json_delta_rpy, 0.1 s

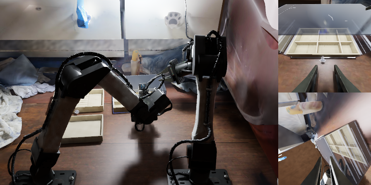R 450 -155 127, 28 82 -50, -43 -36 -83, 20. L 325 -74 41, 84 6 -54, 8 -100 1, 41. Camera -555 -53 761, 81 -1 -58, -1 -100 0

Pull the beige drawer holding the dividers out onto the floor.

{"left": {"position": {"x": 4.6, "y": 1.8, "z": -3.7}, "rotation": {"roll": 0.3, "pitch": 0.4, "yaw": 0.1}, "grip": 0.44}}
